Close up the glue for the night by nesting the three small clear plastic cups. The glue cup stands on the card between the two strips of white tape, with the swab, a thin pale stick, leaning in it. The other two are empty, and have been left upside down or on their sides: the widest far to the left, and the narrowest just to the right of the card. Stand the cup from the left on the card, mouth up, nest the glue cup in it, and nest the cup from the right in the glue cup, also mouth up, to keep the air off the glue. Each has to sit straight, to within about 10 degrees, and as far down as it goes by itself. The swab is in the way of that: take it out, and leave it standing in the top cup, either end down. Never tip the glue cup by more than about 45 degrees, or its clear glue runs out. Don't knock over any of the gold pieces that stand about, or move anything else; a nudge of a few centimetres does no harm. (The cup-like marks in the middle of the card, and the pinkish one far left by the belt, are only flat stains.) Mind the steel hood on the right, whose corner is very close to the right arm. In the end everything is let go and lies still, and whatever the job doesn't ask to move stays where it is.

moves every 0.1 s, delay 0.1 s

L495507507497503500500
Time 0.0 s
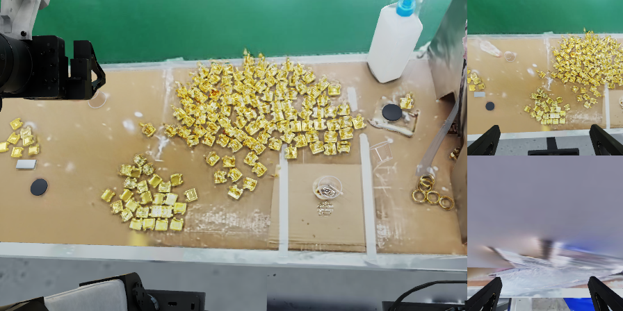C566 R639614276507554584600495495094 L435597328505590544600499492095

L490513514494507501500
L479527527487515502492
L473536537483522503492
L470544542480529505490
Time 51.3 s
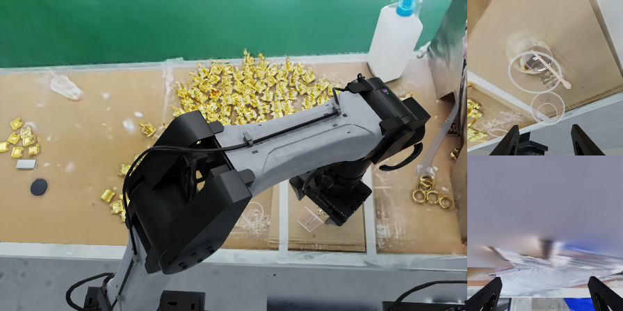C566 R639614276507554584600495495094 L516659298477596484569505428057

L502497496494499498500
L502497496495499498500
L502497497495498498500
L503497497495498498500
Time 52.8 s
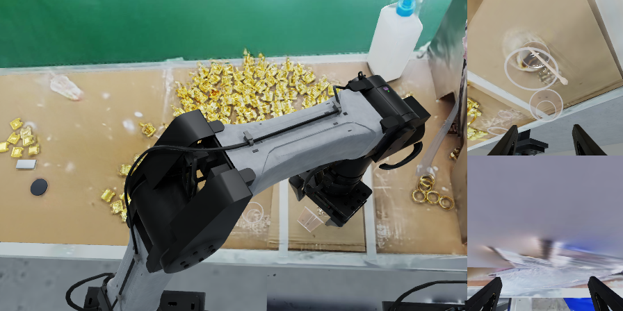C566 R639614276507554584600495495094 L516659297477596482569503428059

L502499498497499498500
L502499498497499498500
L502499498497499498500
L502499498497499498500
L502499498497499498500
L502499498497498498500
L502499499498499499500
hold
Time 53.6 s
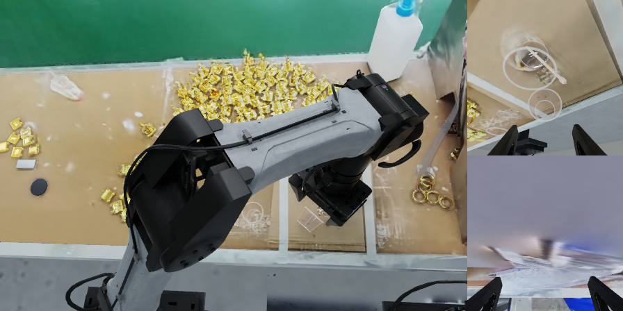C566 R639614276507554584600495495094 L516659297478595480569501428059

hold
hold
hold
hold
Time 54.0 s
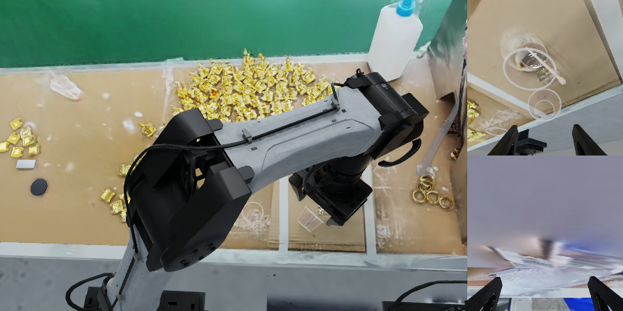C566 R639614276507554584600495495094 L516658297478595480570501428059

hold
hold
L499508500
L498518501
L498525501
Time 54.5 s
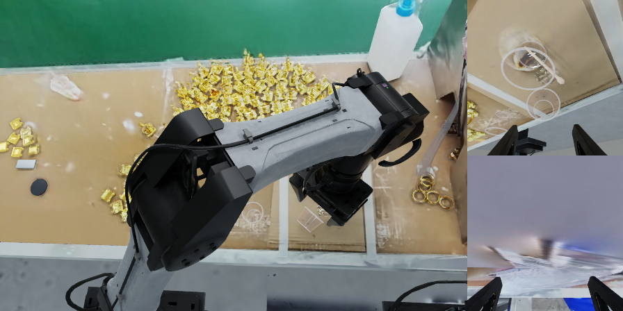C566 R639614276507554584600495495094 L516659297478595479570500428059

L499530501
L501526502
L503520503
L503513503
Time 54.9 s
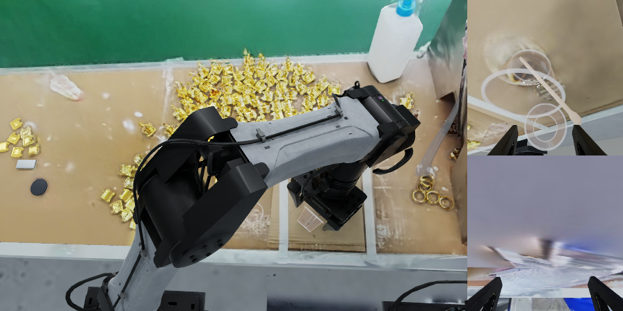C566 R639614276507554584600495495094 L515666296476595478570501428059

L502508502
L501506501500499498495
L500506500500499499495
L499505500500500499494
